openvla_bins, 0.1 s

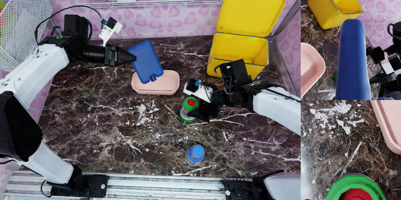R 158 15 645, -61 17 78, 31 -85 43, 81. L -63 -140 587, 95 5 29, 28 21 -94, 25. Camera 699, -8 -46 -88

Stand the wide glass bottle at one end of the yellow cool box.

128 128 128 128 128 128 213 128 128 128 128 128 128 0
